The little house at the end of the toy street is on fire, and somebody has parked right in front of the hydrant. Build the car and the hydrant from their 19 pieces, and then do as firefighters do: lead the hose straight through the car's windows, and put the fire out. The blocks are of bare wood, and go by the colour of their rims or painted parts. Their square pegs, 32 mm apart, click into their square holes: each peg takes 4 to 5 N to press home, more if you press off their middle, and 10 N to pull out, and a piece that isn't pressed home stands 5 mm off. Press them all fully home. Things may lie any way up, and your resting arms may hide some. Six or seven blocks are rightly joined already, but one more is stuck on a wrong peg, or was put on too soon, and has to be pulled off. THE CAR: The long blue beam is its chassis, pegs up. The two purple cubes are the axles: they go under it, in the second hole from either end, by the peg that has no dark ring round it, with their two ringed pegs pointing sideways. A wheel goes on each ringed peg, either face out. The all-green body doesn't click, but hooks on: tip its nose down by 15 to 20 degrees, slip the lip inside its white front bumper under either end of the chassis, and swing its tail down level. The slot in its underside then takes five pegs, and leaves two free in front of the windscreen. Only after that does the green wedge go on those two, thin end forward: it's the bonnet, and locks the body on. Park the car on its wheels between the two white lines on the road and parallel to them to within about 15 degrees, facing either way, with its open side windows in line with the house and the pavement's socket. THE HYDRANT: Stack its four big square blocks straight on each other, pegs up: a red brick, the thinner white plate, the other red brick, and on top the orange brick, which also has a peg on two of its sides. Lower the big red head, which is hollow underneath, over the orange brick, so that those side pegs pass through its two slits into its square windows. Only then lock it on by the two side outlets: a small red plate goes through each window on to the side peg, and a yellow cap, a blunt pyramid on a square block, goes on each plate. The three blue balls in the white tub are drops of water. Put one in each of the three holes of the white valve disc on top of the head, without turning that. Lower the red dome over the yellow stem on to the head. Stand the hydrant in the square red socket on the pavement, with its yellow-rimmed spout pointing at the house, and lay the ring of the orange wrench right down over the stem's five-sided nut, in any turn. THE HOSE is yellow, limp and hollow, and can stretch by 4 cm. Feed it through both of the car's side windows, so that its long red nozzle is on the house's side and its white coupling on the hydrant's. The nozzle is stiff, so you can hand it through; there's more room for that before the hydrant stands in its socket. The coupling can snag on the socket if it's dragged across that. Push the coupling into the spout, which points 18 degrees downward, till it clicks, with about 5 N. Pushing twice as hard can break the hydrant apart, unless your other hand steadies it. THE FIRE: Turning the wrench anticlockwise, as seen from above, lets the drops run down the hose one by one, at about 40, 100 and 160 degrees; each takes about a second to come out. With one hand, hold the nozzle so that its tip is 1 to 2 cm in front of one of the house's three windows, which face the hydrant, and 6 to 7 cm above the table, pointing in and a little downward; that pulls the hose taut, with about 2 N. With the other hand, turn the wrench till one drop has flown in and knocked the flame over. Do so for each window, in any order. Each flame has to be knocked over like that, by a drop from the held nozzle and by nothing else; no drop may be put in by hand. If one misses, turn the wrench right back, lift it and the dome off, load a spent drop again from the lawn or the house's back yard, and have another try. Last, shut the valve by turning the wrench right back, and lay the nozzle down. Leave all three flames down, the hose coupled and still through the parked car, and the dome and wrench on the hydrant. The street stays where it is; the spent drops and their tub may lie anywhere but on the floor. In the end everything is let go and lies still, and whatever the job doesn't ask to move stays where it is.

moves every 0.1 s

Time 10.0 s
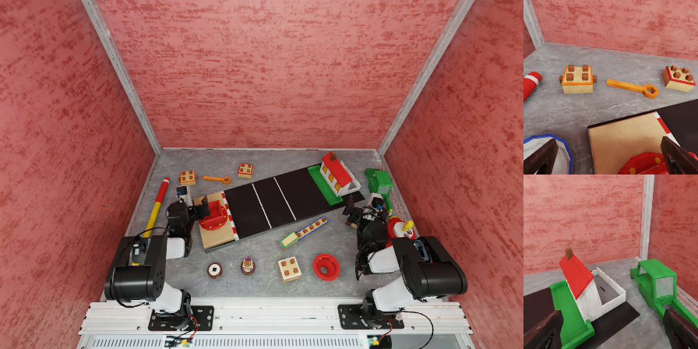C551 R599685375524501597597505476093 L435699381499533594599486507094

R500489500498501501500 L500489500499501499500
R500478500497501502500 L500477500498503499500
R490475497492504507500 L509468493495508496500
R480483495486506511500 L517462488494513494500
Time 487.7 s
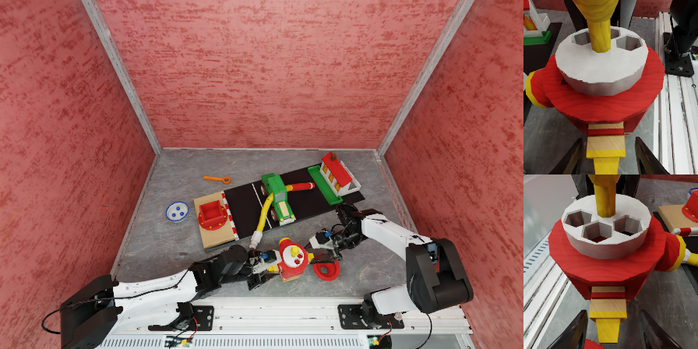C551 R540697323416549477473498596047 L514696313584548524528499404047

R524466498 L476494495496487504500
R518467489497497498500 L478505496493485507500
R522477485494500495484 L477506497491481509500
R527487485492503492484 L475499501492476509500
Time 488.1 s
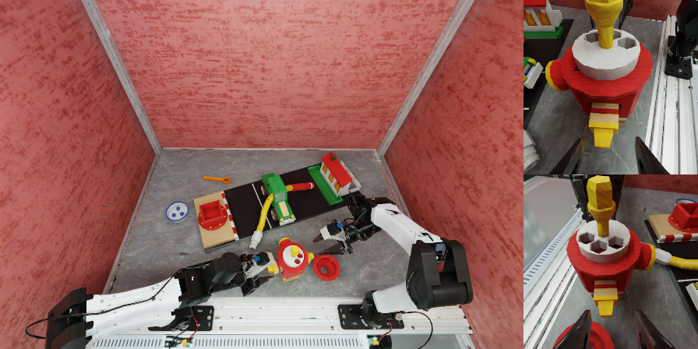C551 R546687326414547479475497597040 L509692310582548531537497407047

R526495486490508487491 L482485505492473508537
R520499488488511484500 L489475510493470506537
R516501489486514482500 L494473515494468506519
R515503491484517481500 L495477515494467507500
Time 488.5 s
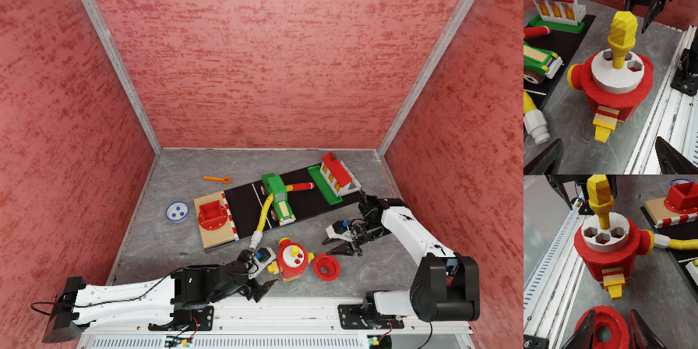C551 R552684324418555485487507599031 L508683309570555545558493419083

R516506494482519480500 L496480515494467508500
R517508496482521480500 L497478514495467507500
R517509497482521479500 L501481512495467506500
R517509499484522479500 L503482510496467506500
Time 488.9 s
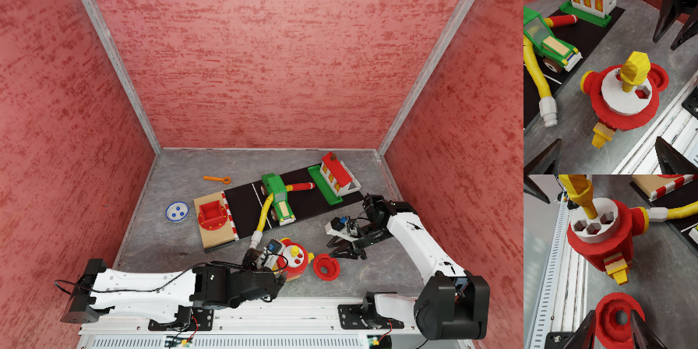C551 R555685323425566490507523597031 L513676310552563557578492437083

R518508501485522479500 L506488508497468506500
R518507503486522479500 L507493506497468507500
R518507503487522479500 L507497505498469507500
R517507502487522479500 L507499504498470507500
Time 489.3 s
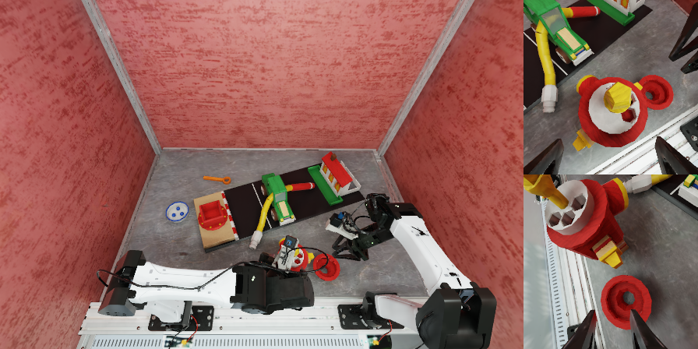C551 R559686322436576493530534589031 L522674310533569565592493461083

R517507502487522479500 L503500504499473507500
R518507503488522478500 L500500504500476507500
R518507503488523478500 L497501506501481506500
R518508502488523478500 L497502507502485506500
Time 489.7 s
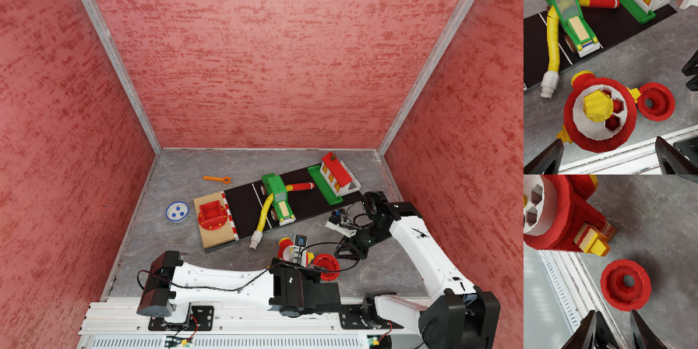C551 R562687322447584493549538578031 L528675310519572566598493480083

R518508502488523479500 L493502507503490506500
R518509502488523479500 L491500507504494506500
R517510502488523479500 L490498506504496506500
R515512502488523478500 L491497506505497506500
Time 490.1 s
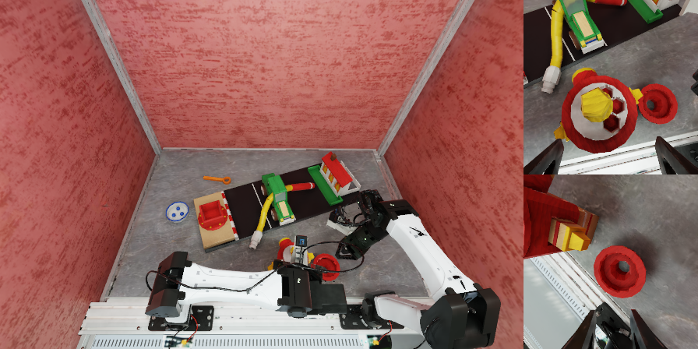C551 R565689322460591490569537562031 L528676310514573567599493486083

R514512503488523478500 L492496506505498505500
R513512504488523478500 L493497506505498505500
R512512504489523478500 L493497506505498505500
R511512504489523478500 L493498506505498505500
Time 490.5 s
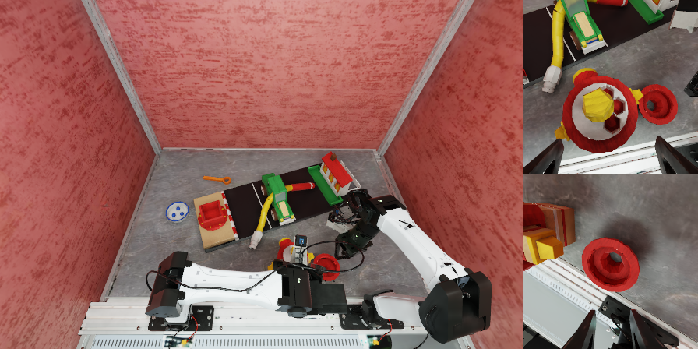C551 R566693321475595482587530540031 L528676310514573567599493487083

R510511503490523478500 L493498506505498506500
R511510504490523478500 L493498506504499506500
R510510503491523478500 L493497506504499506500
R510510503491522478500 L493497505504499505500
